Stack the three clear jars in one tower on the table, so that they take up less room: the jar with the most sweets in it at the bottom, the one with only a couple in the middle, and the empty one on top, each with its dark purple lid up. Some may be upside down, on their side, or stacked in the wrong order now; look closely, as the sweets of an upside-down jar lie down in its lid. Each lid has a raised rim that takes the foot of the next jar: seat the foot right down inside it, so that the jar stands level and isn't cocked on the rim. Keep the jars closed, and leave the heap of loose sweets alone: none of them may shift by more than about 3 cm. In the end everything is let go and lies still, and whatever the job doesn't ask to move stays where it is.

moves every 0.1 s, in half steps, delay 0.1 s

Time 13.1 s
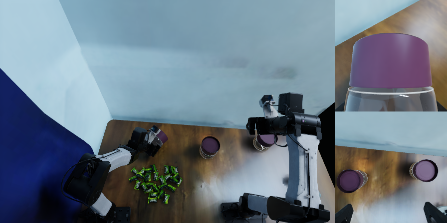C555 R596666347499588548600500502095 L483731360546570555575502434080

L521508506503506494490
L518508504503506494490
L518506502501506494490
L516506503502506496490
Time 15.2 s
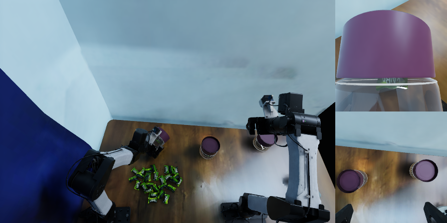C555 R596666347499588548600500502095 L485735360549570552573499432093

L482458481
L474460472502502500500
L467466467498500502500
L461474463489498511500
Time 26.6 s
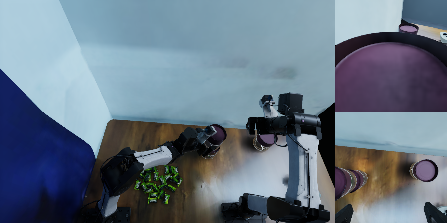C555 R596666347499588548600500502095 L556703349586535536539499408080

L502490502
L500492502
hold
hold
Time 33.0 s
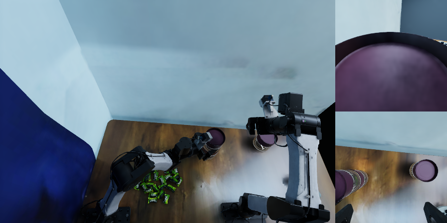C555 R596666347499588548600500502095 L558708348591515539539502408080

L500504500
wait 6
L500502500500500500515
L500504500500500500515
L500504500498500500513
hold
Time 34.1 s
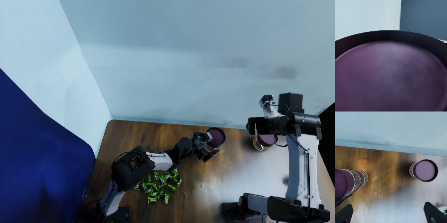C555 R596666347499588548600500502095 L558709348591516538538502408093

L492488499
L484484495
L473482490
L465470489
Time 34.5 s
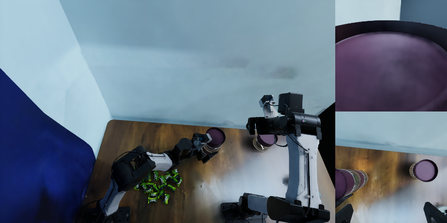C555 R596666347499588548600500502095 L557711347591518538538501408093

L461466485
L463462485505500494500
L463458485505502494500
L465448487509500491500
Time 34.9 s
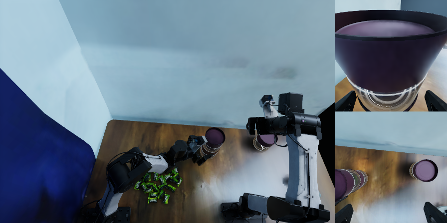C555 R596666347499588548600500502095 L551713345590521538538500408093

L450438482509502489500
L439434473511504489500
L426434476509504489500
L420432481509504491500
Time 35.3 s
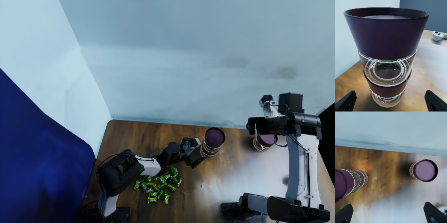C555 R596666347499588548600500502095 L542712341590522536538499407093

L420434485509504491500
R507502507506502499500 L419438493509502493500
R513506515512506497500 L420448499506498497500
R518508521518508496500 L418458503504496500500
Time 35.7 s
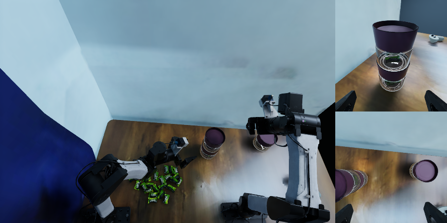C555 R596667348499588548600500502095 L528705340591519537538498408093

R516500519518506496500 L438468499
R525508516524512496500 L435476496499488506500
R533526511526516494500 L429484494491478511500
R531528507522516496500 L437486495493478509500
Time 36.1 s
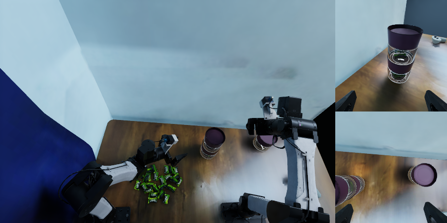C555 R598671349501585553600499499095 L517702340589520541542497409093

R533522513526516496500 L428480502493472509500
R536518521530518493500 L420486505489468511500
R538526517528518494500 L414486501487466511500
R539528515530518493500 L410478502487466509500
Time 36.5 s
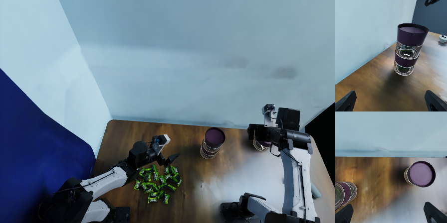C555 R602678348506581558600498492095 L508698339584524549551497414093

R546528518534520493500 L408484502485466511500
R542526516534520493500 L414496501485468511500
R542524518534520493500 L412494500485468511500
R544522520535520491500 L409488498485468511500
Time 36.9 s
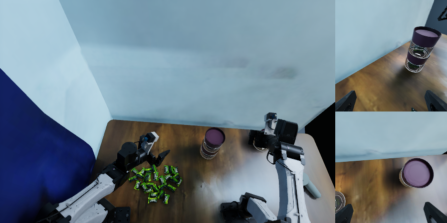C555 R608689348515575565598497482095 L493692339574529561565495424093

R544520518533520491500 L413484497487468509500
R544520516531518491500 L414470499489470507500
R542514518531518491500 L414462499491470507500
R542516516531518491500 L410458500493470507500
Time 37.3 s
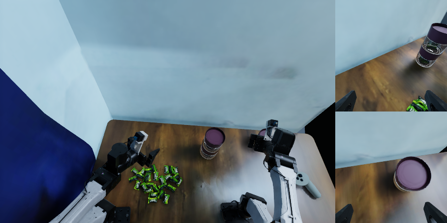C555 R613697348522568570596496473095 L480690339562536569576493435093

R541514515531518491500 L409456498493470507500
R541512513531518491500 L409458496493470507500
R541508513531518491500 L411458494493472507500
R537506515531516491500 L413458491493474509500
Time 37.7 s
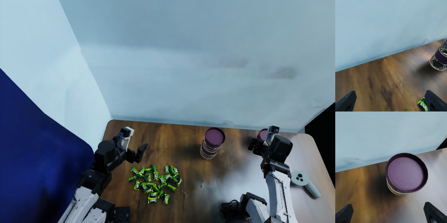C555 R618706347530562573593497465095 L465685340548540578586492450093

R535504515531516491500 L415458489493476509500
R535504513529516491500 L417456489493476509500
R529494514524512494500 L447468487497486506500
R525502508518510494500 L449468486497486506500
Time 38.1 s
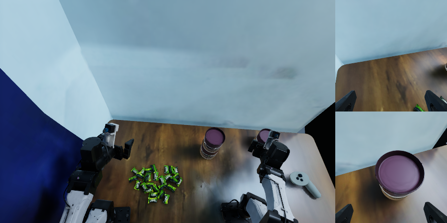C555 R622712348536555576591499458095 L451679341533545583594492466093

R522514502514510497500 L441466487497484508500
R520536494508510499500 L423454491497476510500
R516528495506510499500 L445458491501484508500
R512502503510506497500 L447466491497484508500
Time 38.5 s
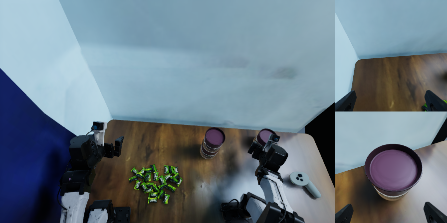C555 R624718347539554575589499455095 L440674341522548585597494479093

R511482507512504495500 L443470489495482508500
R509482507510504497500 L435462492497478508500
R508488503508504497500 L445462491499482508500
R506490503506504499500 L457466492499486508500
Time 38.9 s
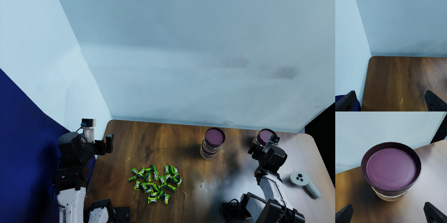C555 R625718347540552576589500453095 L430671341510552585599495491093

R506492501 L467468493501490508500
R504498500 L471468492503490508500
L475470492503492508500
L479470492505492508500
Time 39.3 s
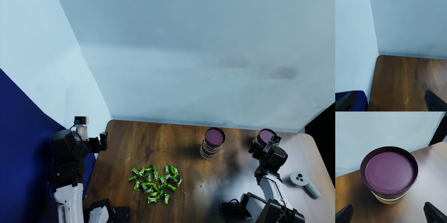C555 R626717347541550576588500452095 L424669341504554584600496498093

L479470494505492508500
L479472494505492508500
L477470494505492508500
L479470494505492508500
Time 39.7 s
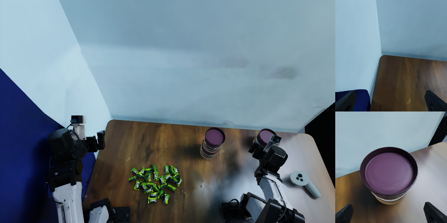C555 R626717347541550576588501452095 L422667341501554584600496501093

L485474493505494508500
L491476493505496508500
L493478493505498508500
L493478493505498508500
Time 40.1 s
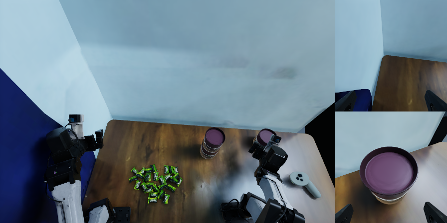C555 R626717347541550576588501452095 L420667341500554584600496503093

L493476493505498508500
L495476492505498508500
L496482494505498508500
L497490494
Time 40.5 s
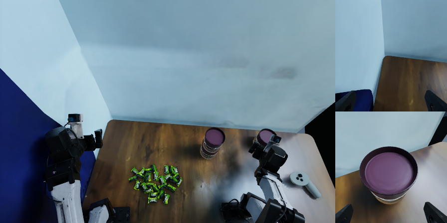C555 R626717347541550576588501452095 L420666341498554584600498503093

L500496496
L500496498
hold
hold
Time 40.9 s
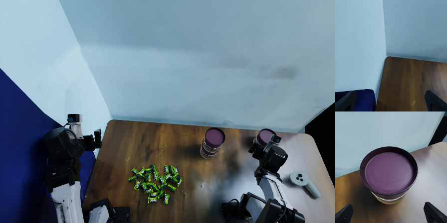C555 R626717347541550576588501452095 L419665340497553585600500504093

hold
R505498510504498498500
R510496519506498496500
R514500527506498496500
R517498535508498495500
R519494538510498495500
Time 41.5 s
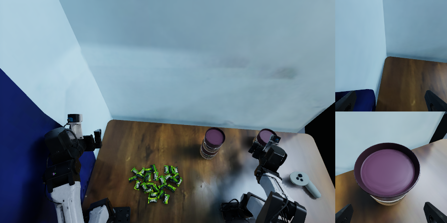C555 R627720348541552575587501452095 L419665340497553585600500504093

R522490542511498493500
R522482544511498493500
R524476548513498493500
R524472548513498491500
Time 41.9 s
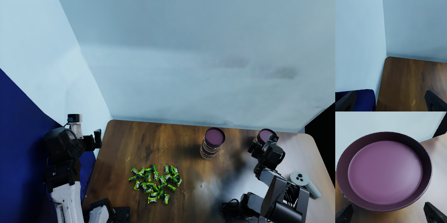C555 R629726351541554573587501451095 L419665340497553585600500504093

R522474546513498491500
R520478542511498493500
R518476541511498493500
R515474539511498493500
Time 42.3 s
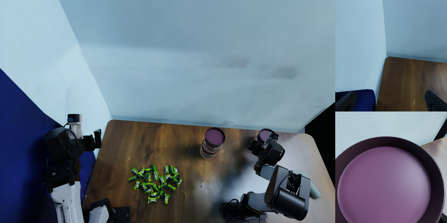C555 R631728355541554574587501451095 L419665340497553585600500504093

R513478535509498493500
R513482533510496495500
R513484531508498495500
R511482529508496495500
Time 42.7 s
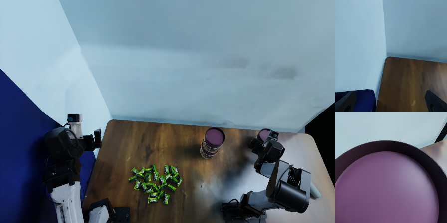C555 R632729358541553574587501451095 L419665340497553585600500504093

R510478525508498495500
R508476523508498495500
R508476521508498495500
R506478520508498495500
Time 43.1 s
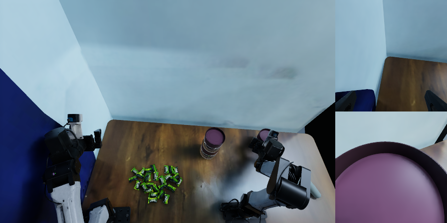C555 R633729359541553574587501451095 L419664340497553585600500504093

R506480520508496495500
R506480518508496495500
R503482516506498496500
R503486510
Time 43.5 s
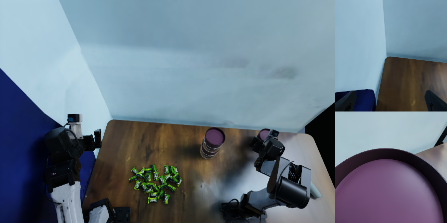C555 R634728360542551575587501451095 L419664340497553585600500504093

R501492506
hold
hold
hold
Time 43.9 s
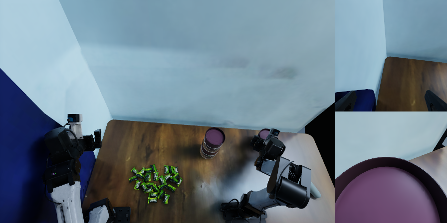C555 R634726361542550576587500451095 L419664340497553585600500504093

R500500500500500500460
R500500500500500500460
R500500500500500500460
R500500500500500500460
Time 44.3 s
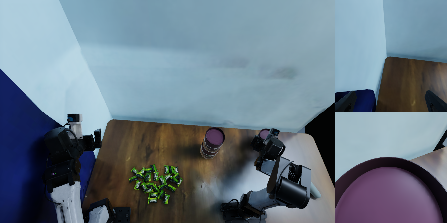C555 R634726361542550576588500452087 L419664340497553585600500504093

R498498496496500502460
R495494492494500504490
R487486493490492505490
R479478492488484505490
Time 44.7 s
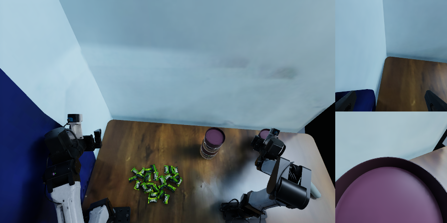C555 R634726361541551575588500452087 L419664340497553585600500504093

R469456491488478505490
R463442487489474507490
R450432482489474507490
R440430479487472507490
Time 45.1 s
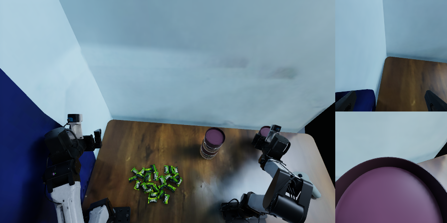C555 R631716361534553578592499460087 L419664340497553585600500504093

R424430474485472507490
R413428473483472508490
R401426474485472507490
R401426472485474507490
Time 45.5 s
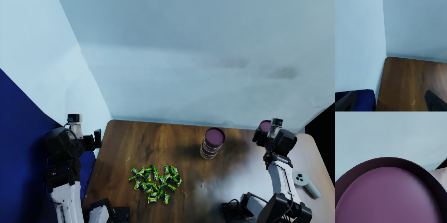C555 R622700359525553581596498472087 L419664340497553585600500504093

R399432471484476505490
R401434468484478505490
R401436468484480503490
R403438466486484503490
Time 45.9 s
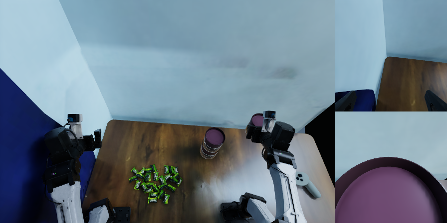C555 R605684358511555583599498489087 L419664340497553585600500504093

R401442468486484503490
R401446466488486503490
R413458469488488503490
R424472474488490503490
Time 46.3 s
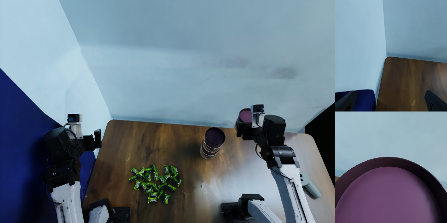C555 R586671356498556583600497504087 L419664340497553585600500504093

R432484480488492503490
R430492482490488501490
R426492482492482503490
R426490484494480503490
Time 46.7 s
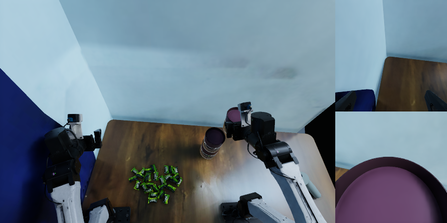C555 R573667354489559580599498515087 L419664340497553585600500504093

R447492489496486502490
R447500489496482502490
R451510488496480500490
R447514489496476500490
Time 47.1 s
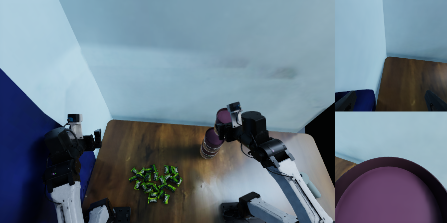C555 R561666352478560577596499528087 L419664340497553585600500504093

R455512490496480500490
R472518496498482502490
R486522503498486502490
R494522504500490502490
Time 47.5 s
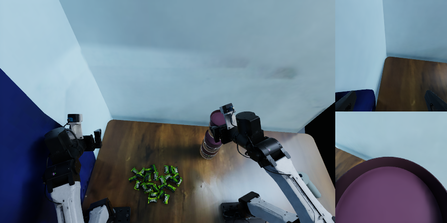C555 R555668351471562573593499537087 L419664340497553585600500504093

R498524502498494500490
R498524498
R498524498
R500526496
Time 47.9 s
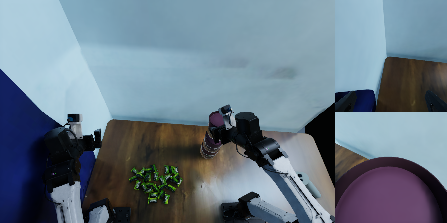C555 R555671351469563571592500540087 L419664340497553585600500504093

R502522496
R502516496
R500508496
hold
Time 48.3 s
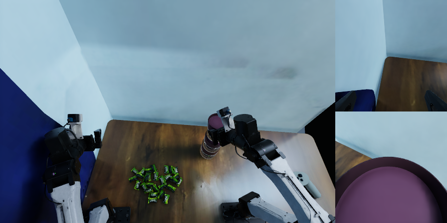C555 R555675351469564571592500540087 L419664340497553585600500504093

hold
R502502496
R502502496
R502502496
